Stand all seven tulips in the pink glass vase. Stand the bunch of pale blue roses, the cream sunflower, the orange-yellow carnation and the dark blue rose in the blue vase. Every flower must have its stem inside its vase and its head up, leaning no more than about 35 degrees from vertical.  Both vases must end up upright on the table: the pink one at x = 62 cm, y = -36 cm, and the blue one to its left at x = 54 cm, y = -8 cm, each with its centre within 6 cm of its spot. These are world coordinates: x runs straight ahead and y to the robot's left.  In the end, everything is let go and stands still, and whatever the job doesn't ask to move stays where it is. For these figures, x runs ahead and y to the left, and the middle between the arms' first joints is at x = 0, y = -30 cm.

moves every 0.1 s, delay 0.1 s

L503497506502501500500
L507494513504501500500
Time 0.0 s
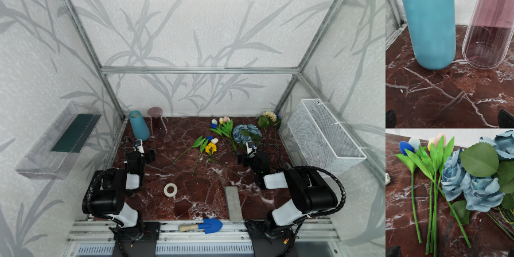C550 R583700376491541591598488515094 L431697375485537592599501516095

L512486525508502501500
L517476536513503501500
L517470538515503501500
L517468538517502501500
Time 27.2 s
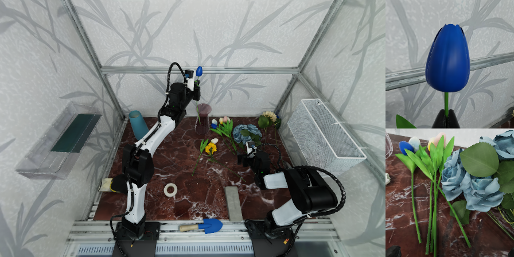C550 R583700376491541591598488515094 L510613426544489589589498455003

L486446501525495486500
L487447498524496487500
L488450497522496489500
L488455498521496489500
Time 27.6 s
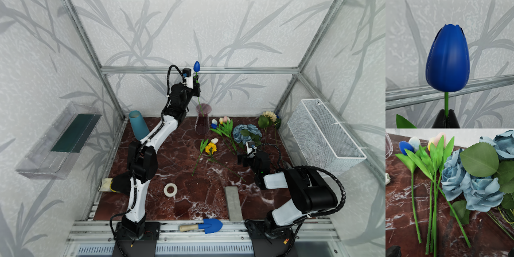C550 R583700376491541591598488515094 L509609430538475589591495459003

L487458499521496490500
L488460496519496491500
L488462493517497493500
L488462491515497494500
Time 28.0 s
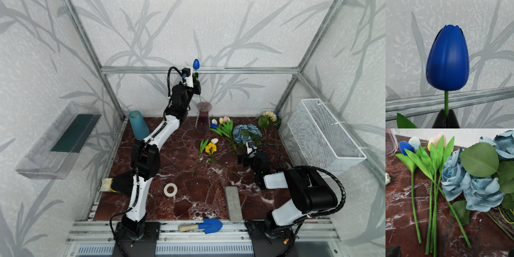C550 R583700376491541591598488515094 L508607433535468588592493461003

L489463490514498495500
L489464491514498496500
L490466491513498496500
L491469491512498496500
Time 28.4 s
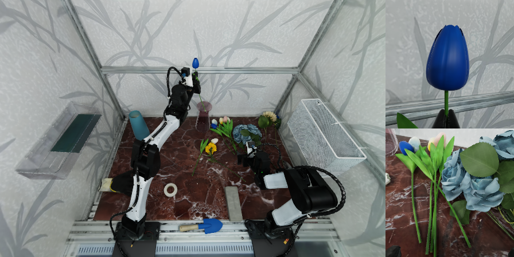C550 R583700376491541591598488515094 L507604432534464587592493461003

L494478492509499497500
L499488494506500499500
L501495497
L502499499
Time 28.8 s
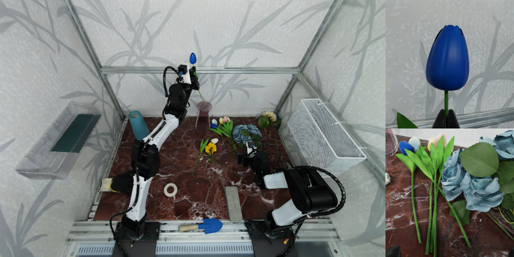C550 R583700376491541591598488515094 L505597431531455584592493463003

L502501500
L502502501
L502503501
L501503501
L501503501
L501503501
L501503501
L501503501
L501503501
L501502503500499500500
L501501506502498500500
L500501508504496501500
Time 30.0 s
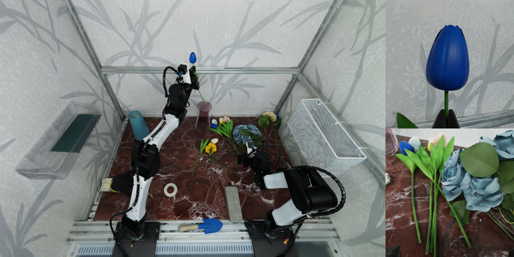C550 R583700376491541591598488515094 L505597431530454583593494463003

L500501509505495501500
L499501505505496500500
L497499501505497499500
L497498497504498499500
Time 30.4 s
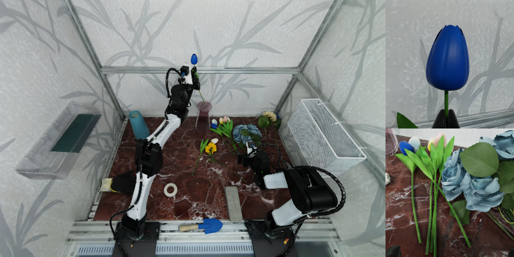C550 R583700376491541591598488515094 L506600434530453583594496465003

L497498496504498499500
L497503497503498499500
L498507498
L499511499
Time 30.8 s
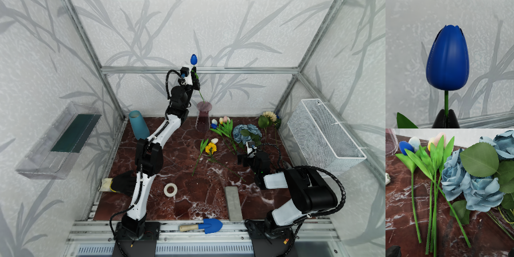C550 R583700376491541591598488515094 L506600434529451582594497466003

L500512500500500500500
L502522505498500501500
L505531510495501502500
L507541514494501503500
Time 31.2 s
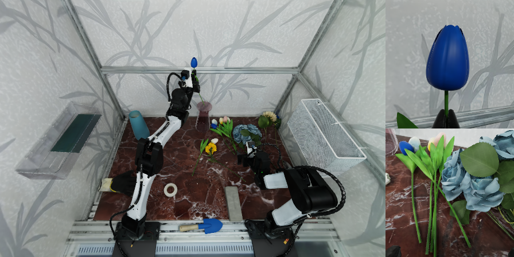C550 R583700376491541591598488515094 L506605435529452583594497466003

L509550517492501504500
L510549516493502504500
L510549513493502504500
L511546510495503503500
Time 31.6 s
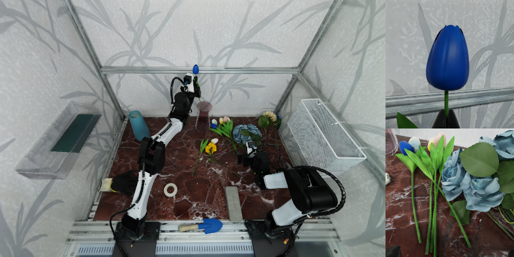C550 R583700376491541591598488515094 L508618440530460586594498466003

L510541508496503503500
L511542503498502502500
L512544499498502501500
L511541496
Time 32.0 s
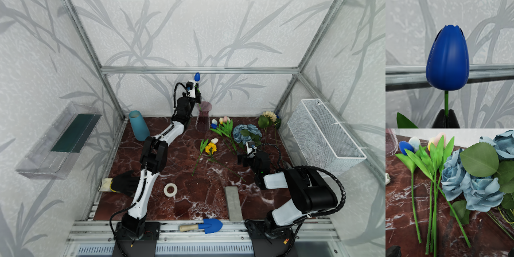C550 R583700376491541591598488515094 L510633443532466588594498465003

L509537495
L508533494
L507527493
L506520493
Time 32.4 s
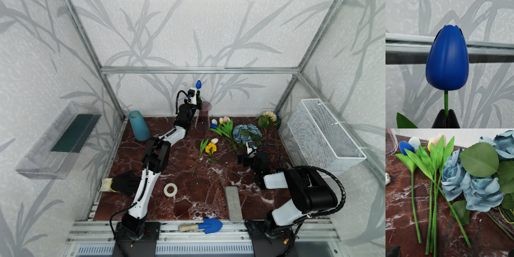C550 R583700376491541591598488515094 L512644442534468588593498464003

L505515493
L505511493
L505510493
L505511494
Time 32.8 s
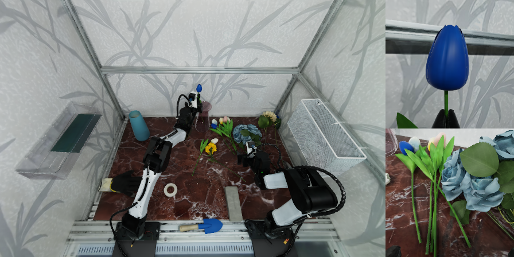C550 R583700376491541591598488515094 L513647441534467588593499464003

L506512494500500499500
L506514494
L505513494
L505510494500500499527
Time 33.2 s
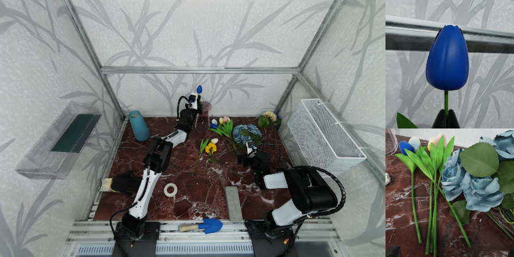C550 R583700376491541591598488515094 L513649441534467588593499464003

L504508495501500499527
L504506496501500499515
L504506496
L504506496
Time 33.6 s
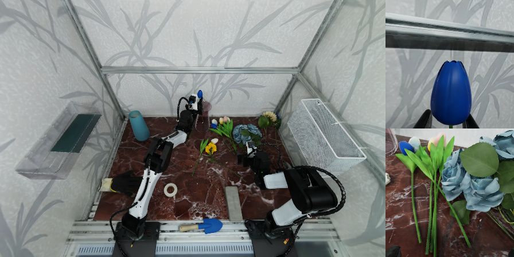C550 R583700376491541591598488515094 L514650440534467588593499464029

L504504496
L503505496
L503505498
L501504499
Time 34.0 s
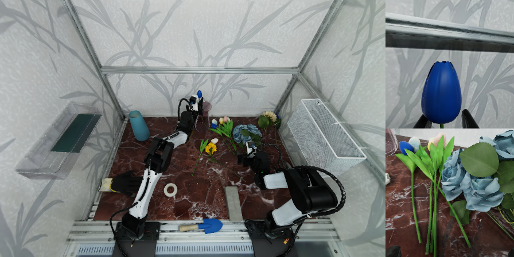C550 R583700376491542591598488515094 L514651439534466588593498464029

hold
hold
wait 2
L498499495
L495498491
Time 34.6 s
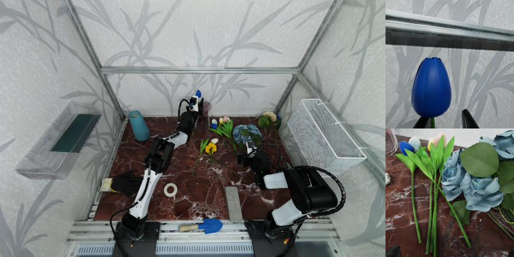C550 R583700376491542591598488515094 L515652439534466588593498464029

L490494479
L486489470
L477485466498498501500
L469476466500497499500
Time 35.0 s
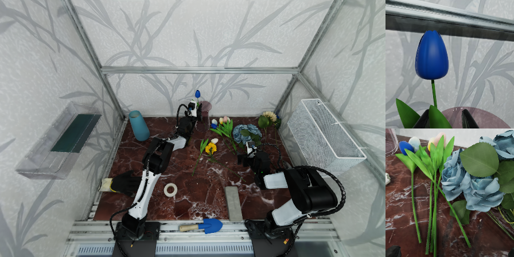C550 R583700376491542591598488515094 L512659433534471590593498464029

L472467473503497498500
L466464479505496497500
L459468483504494497500
L451477484501492498500
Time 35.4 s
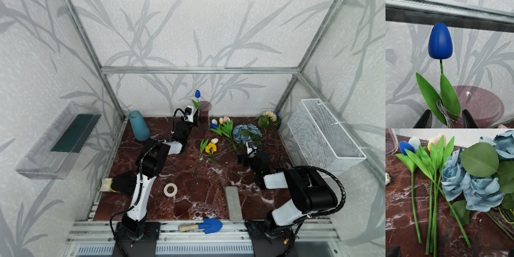C550 R583700376491542591598488515094 L506661424533477591594498465029

L448479485500492498512
L450478484500492497512
L452479483500492497506
L466476488502495497500
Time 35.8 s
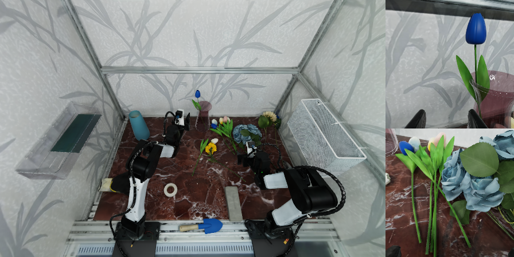C550 R583700376491542591598488515094 L491664419526484595596498473041

L466478488502495497514
L463480487501494497514
L456485483499493498507
L465479489502495497500
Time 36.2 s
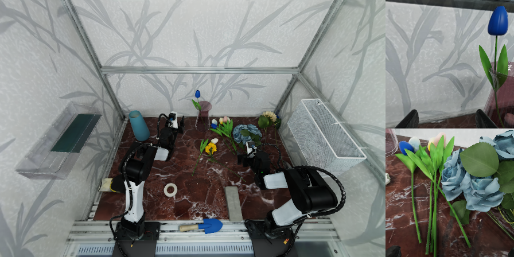C550 R583700376491542591598488515094 L481667415521489597598498479054

L465480489501495498515
L465485488500495498515
L458490484498494499508
L467486489500495498500
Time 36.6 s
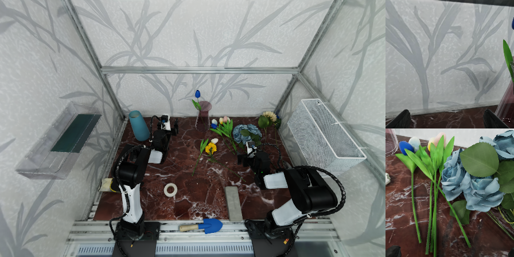C550 R583700376491542591598488515094 L470668411514493599599498486068

L468487489499495498514
L467490488498496499514
L460495485496495499508
L468491490498496499500
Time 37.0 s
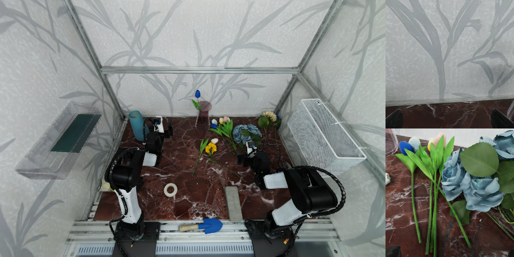C550 R583700376491542591598488515094 L459670408507497600600498493082

L469492491498497499510
L469495491497498499509
L463498488496497500505
L470494491498497499500
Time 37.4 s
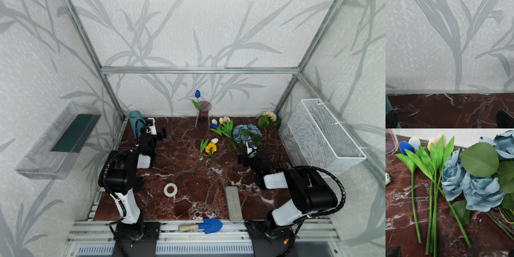C550 R583700376491542591598488515094 L448673405501503600600498499092

L471494494498498500500
L471496496497498500500
L465499495496497500500
L471495496497498500500
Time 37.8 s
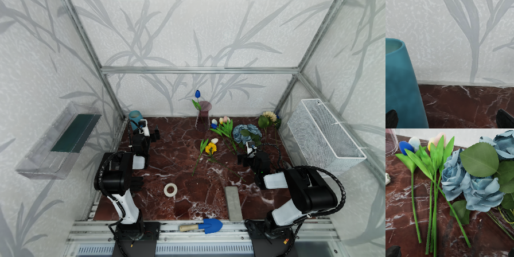C550 R583700376491542591598488515094 L437676403495508600600498505092

L475495498497499501500
L480493500498500501500
L480492502499500501500
L480489504500499501500
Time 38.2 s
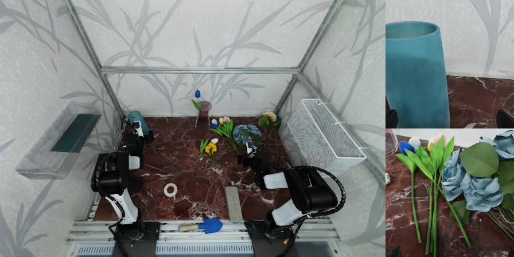C550 R583700376491542591598488515094 L427681402490515598599499510092

L483488506500500501500
L488488506
L490489506
L490491506501501501500
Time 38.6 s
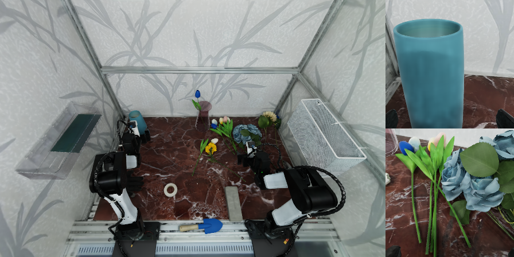C550 R583700376491542591598488515094 L423681402489517598599500512092

L490492507
L490493507500500501500
L489494506
L492492506
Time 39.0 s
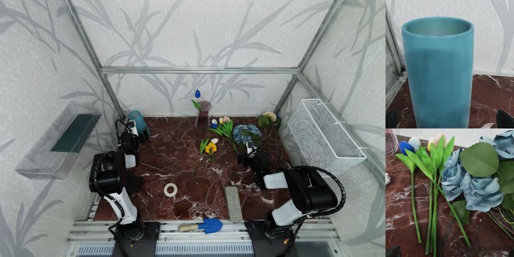C550 R583700376491542591598488515094 L420681403488518598599500512092

L494491505
L496491505
L497490505
L497489505
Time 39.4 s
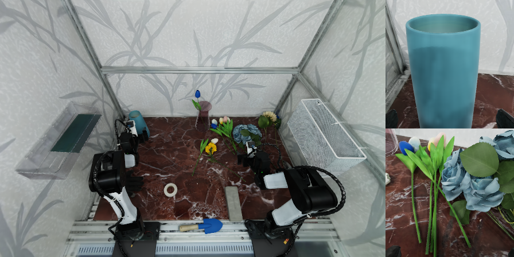C550 R583700376491542591598488515094 L419682403487519597599500513092

L497489504
L497490503
L499494501
L500496501
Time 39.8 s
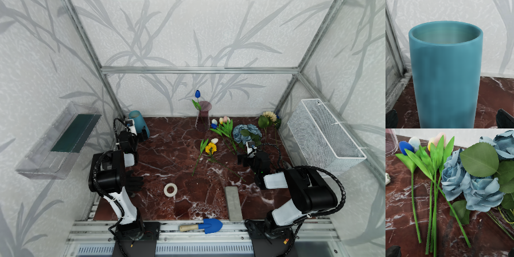C550 R583700376491542591598488515094 L418680404488517598599500512092

L501496500
L500496500
L500496500
L500497500
L500496500
L500496500
L500497500
L500497500
L500497500
L499497503
L499497507
L498497515
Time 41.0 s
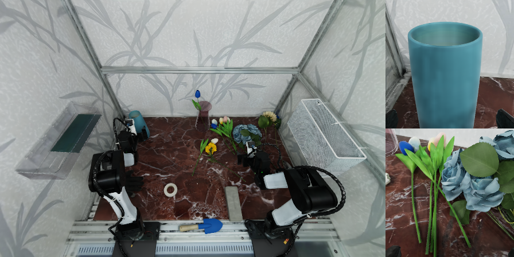C550 R583700376491542591598488515094 L419680405489517598599500512092

L498501521
L498509526
L498519525495500499500
L498525521493499499500
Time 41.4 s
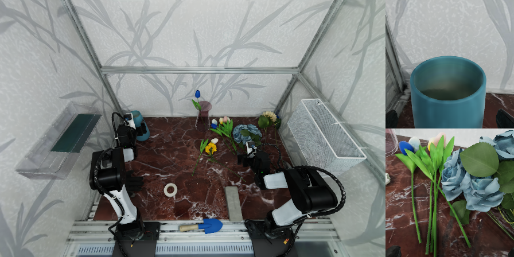C550 R583700376491542591598488515094 L417673412488511599599501512092

L498524517494499499500
L499522514494499499500
L500521512495499499500
L500521511495499499500
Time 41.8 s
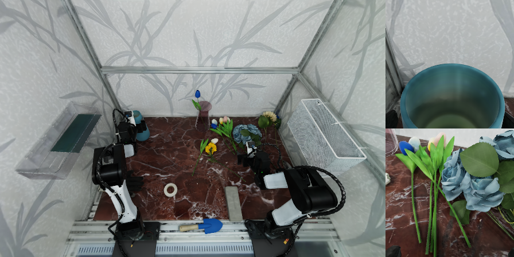C550 R583700376491542591598488515094 L416674417488513598599501512092

L501521511495499499500
L501521511495500499500
L502521510495500499500
L502521508495500499500
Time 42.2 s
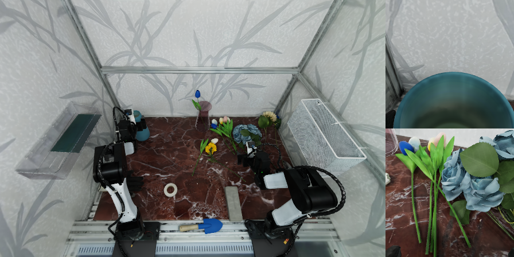C550 R583700376491542591598488515094 L415674420488513598599501512092

L502522505495499499495
L503522503495499499495
L503522503496499499490
L502522502496499499490
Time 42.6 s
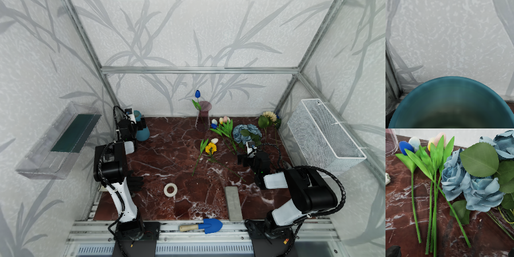C550 R583700376491542591598488515094 L415674421489513598599501511086

L501521502496499499490
L498519501496499499490
L498518500496498499490
L499517499496499499495
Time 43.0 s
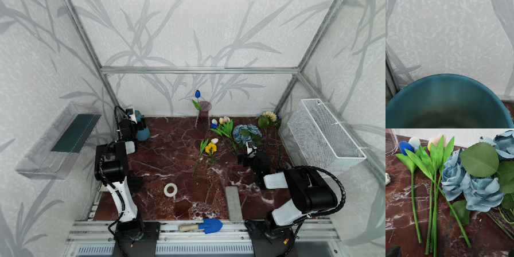C550 R583700376491542591598488515094 L416675422489513599599501511079

L499517498495499499495
L499517498495499499495
L500517498495499499505
L500516498495499499500
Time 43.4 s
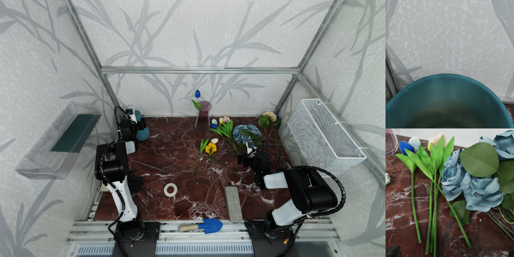C550 R583700376491542591598488515094 L416675422489512599599501511079

L500516498495500499500
L500516497494500499500
L500515498495500499500
L500515498495500499500
L500514498495500499500
L500513498495500499500
L500513498495500499500
L500513498495500499500
L500513498495500499500
L500513498495500499500
L500513498495500499500
L500513498495500499500
L500513498496500499500
L500513498495500499500
L500513498495500499500
L500510498495500499500
L500507498495500499500
L500499498495500499500
L500491498496500499500
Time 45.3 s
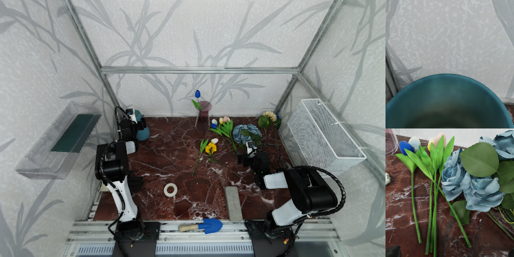C550 R583700376491542591598488515094 L416675422488512599599501512079

L501482497496500499500
L502474495496500500500
L512468493498502500500
L521461491501504500500
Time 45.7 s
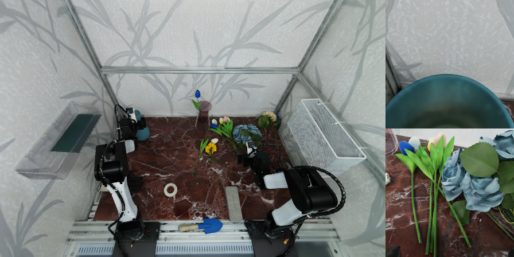C550 R583700376491542591598488515094 L416675422488518598599500512079

L535462489503507500500
L547460487506509501500
L554459487508511501500
L559459488509513500500
